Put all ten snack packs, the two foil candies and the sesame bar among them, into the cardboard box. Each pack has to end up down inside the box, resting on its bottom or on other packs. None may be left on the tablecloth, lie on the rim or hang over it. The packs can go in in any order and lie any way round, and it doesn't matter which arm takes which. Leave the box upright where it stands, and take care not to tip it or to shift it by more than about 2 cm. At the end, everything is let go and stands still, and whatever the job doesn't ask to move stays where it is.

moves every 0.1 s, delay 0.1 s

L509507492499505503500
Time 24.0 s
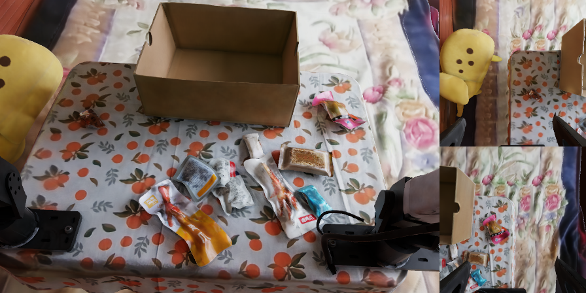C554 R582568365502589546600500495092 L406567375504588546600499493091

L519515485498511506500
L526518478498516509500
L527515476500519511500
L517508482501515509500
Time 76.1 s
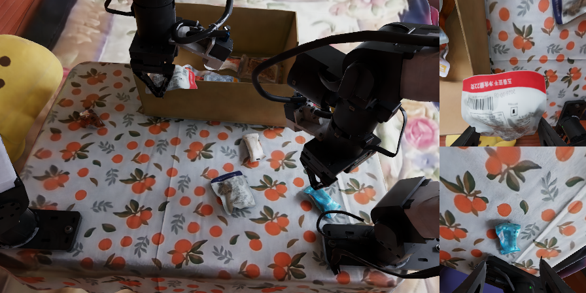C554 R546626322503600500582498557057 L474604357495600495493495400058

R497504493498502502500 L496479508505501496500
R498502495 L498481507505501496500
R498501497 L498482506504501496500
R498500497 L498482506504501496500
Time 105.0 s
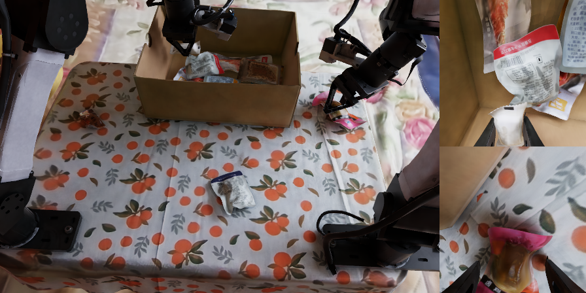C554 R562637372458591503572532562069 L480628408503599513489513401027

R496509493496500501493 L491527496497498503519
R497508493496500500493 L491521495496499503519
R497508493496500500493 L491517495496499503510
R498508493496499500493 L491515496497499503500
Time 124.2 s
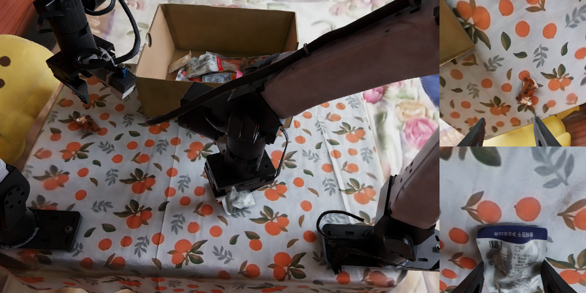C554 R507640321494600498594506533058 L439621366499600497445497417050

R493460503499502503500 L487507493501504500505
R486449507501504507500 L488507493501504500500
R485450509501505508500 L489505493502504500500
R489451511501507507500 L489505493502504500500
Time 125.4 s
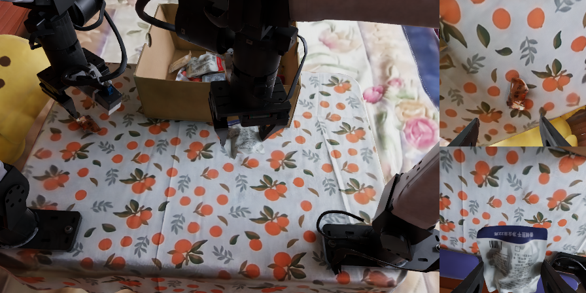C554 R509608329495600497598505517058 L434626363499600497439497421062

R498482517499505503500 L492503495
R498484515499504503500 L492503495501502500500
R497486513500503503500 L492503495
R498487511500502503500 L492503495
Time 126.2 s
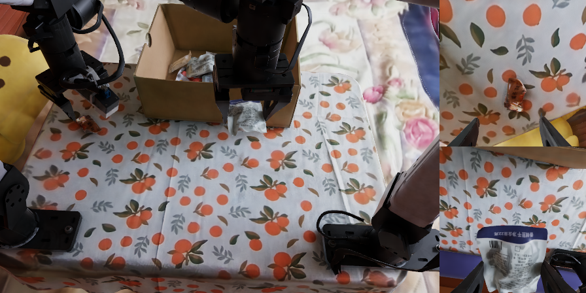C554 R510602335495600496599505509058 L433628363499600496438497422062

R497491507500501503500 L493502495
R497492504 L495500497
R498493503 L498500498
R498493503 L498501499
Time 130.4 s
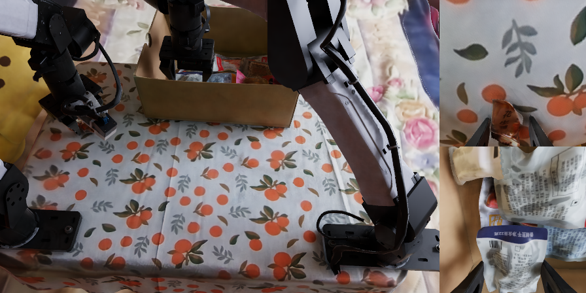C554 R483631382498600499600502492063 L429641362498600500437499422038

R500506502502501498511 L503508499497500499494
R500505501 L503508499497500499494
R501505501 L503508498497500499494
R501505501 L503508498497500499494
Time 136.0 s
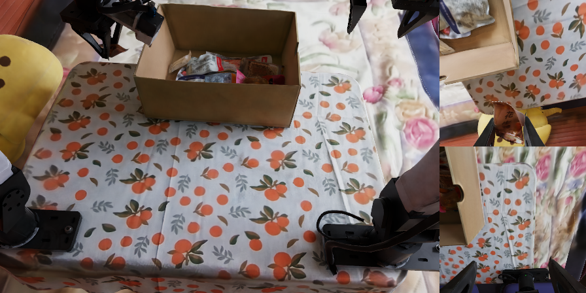C554 R564587369500599512599502489077 L449601374498600500467499406027

R501491494503497501500 L510500502
R500491494503498501500 L510500502
R500491494503498501500 L510500502
R500491494503498501500 L510501502
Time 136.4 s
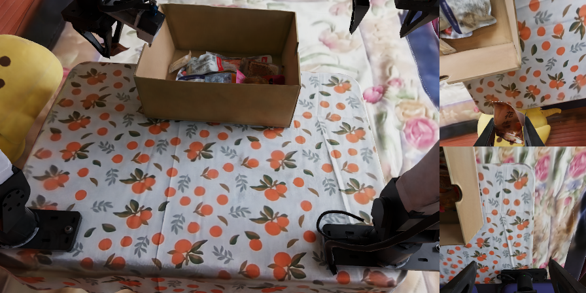C554 R565587369500599512599501490077 L450601375498600500468499405027

R500492495503499501500 L507501501
R500495497 L504500500
R499499498 L502499500
hold
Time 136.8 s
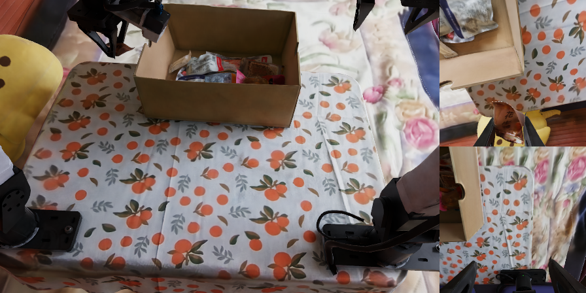C554 R565585367500599515600502491077 L452601375499600498469498405027

hold
hold
hold
L514497504499497499500
L528493509498494498500
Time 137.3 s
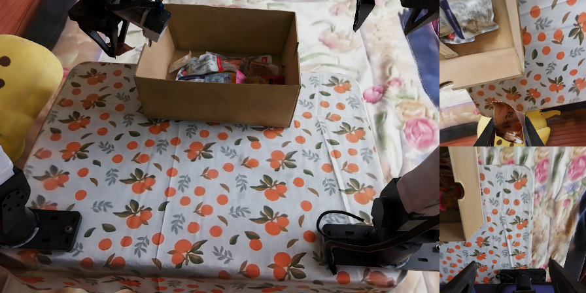C554 R565585367500599515600502491077 L452601375499600498469498405027

L528494509499493498500
L530496509500490495500
L533495510500488493500
L535495511500488493500
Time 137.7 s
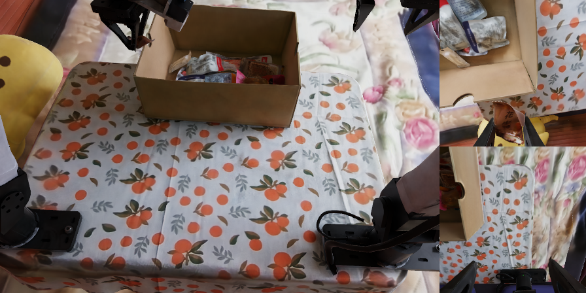C554 R565585367499599515600502491077 L462599378502600498474498403027

L532510508496487495500
L528523506492486498500
L521526505491488499500
L513532503490492502500
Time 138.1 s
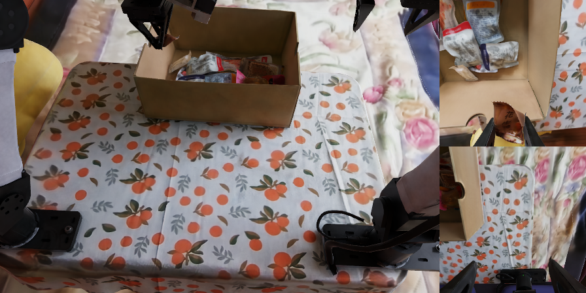C554 R565585367499599515600502491077 L473602381507600493485494401027

L506534501490495504500
L504534500491498505500
L502538500491499505500
L501540500491500505500
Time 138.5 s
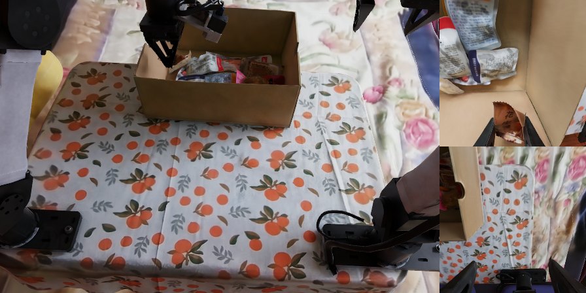C554 R565585367499599515600502491077 L475614381502598482491482402027

L500535500492500505500
L500535500495500503500
L500533501
L498528498
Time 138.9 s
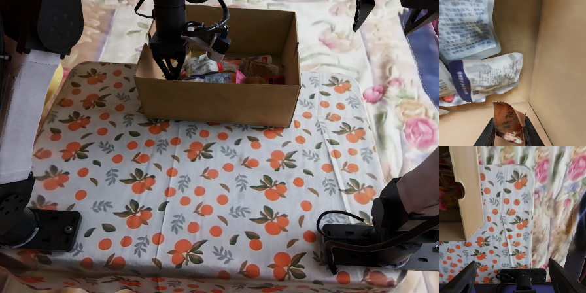C554 R565585367499599515600502491077 L476626382498597476492476403027

L495527494497500502500
L496519495497500502519
L496513495497500502519
L496510495498500502510
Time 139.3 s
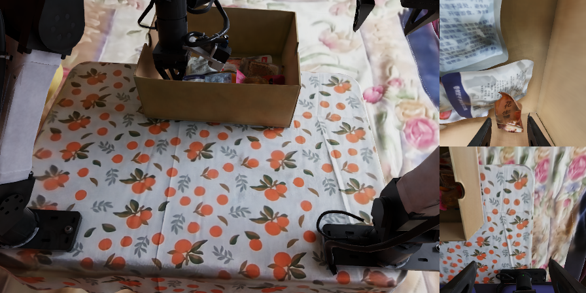C554 R565585367499599515600502491077 L476631382498597476492476403040

L496509495
L496508495
L496508496
L497505497
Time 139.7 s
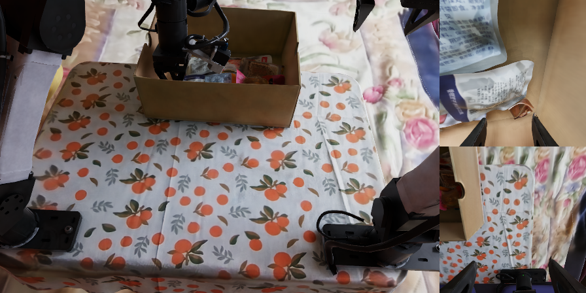C554 R565585367499599515600502491077 L476632381497597475493475404045

L498504498
L499488499
L499472500
L501451503505500496500
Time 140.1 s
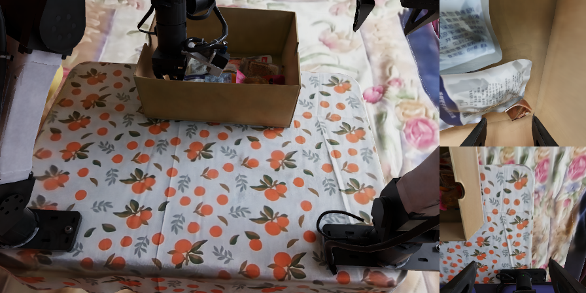C554 R565585367499599515600502491077 L474632380495596473493472404045

L505438509512500492500
L503427507518499490507
L501415507523499488507
L495411504526499489518
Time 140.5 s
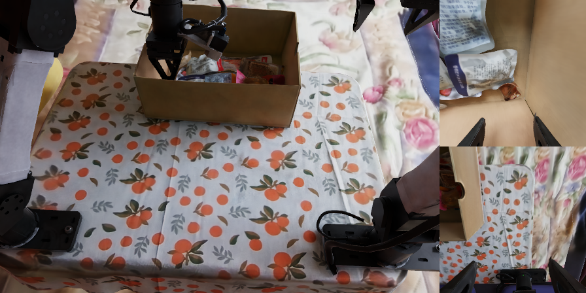C554 R565585367499599515600502491077 L475619380499598478493478403050

L489415501526499492515
L482421497525499495519
L476426495525499496512
L480446497518499497506
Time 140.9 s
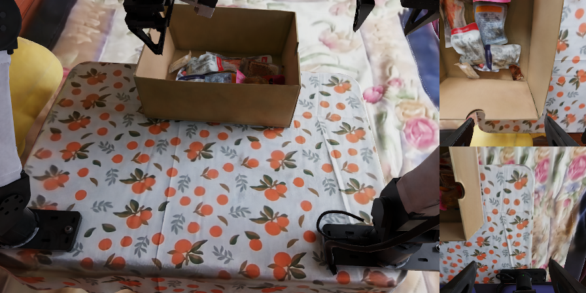C554 R565585367499599515600502491077 L472593379510599505492505400078

L486466497512499499500
L491485499505499501500
L493491501503499501500
L494491500503499501500
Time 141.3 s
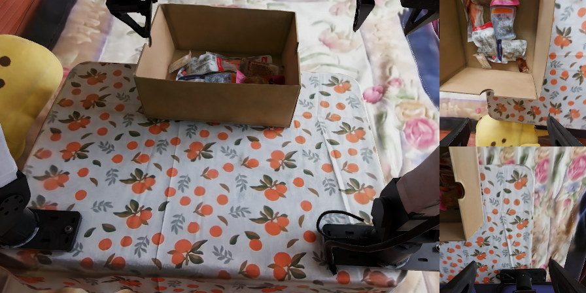C554 R565585367499599515600502491077 L469587379511599512492513401079

L494491500503499501500
L496491500503500500500
L497491500503500499500
L498491500503500499500
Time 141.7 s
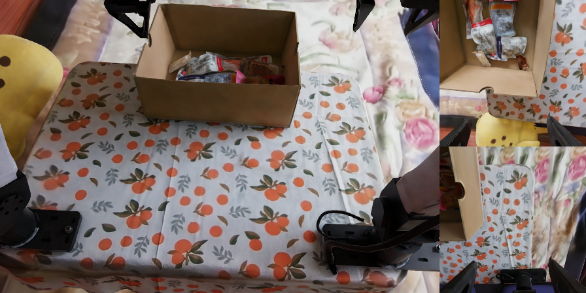C554 R565585367499599515600502491077 L468587379509599512492513401079

L499492500
L499494501
L500497501
hold
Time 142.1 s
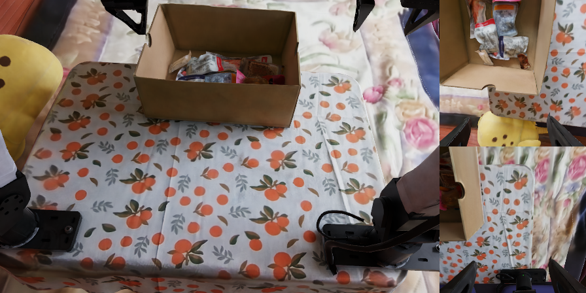C554 R565585367499599515600502491077 L468585379510599514492515401079

hold
hold
hold
hold
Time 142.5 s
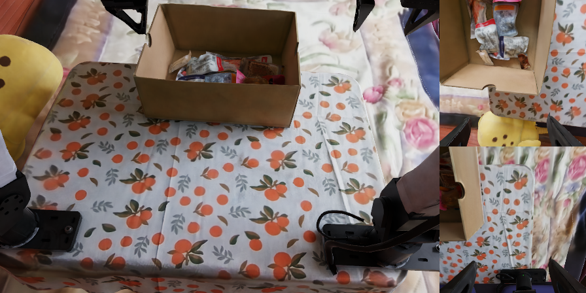C554 R565585367499599515600502491077 L468585379510598514492515401079

hold
hold
hold
hold
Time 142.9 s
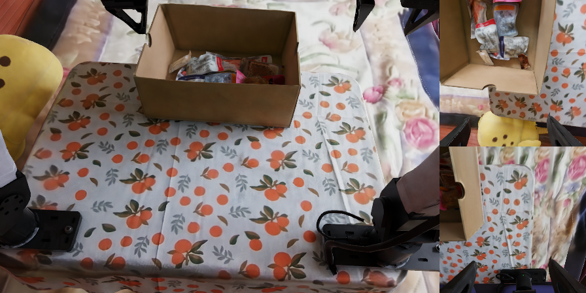C554 R565585367499599515600502491077 L468585379510598514492515401079

hold
hold
hold
hold
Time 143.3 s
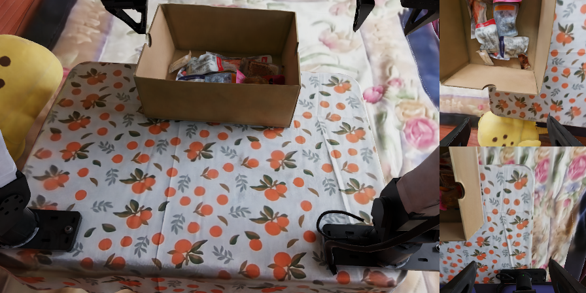C554 R565585367499599515600502491077 L468585379510598514492515401079

done
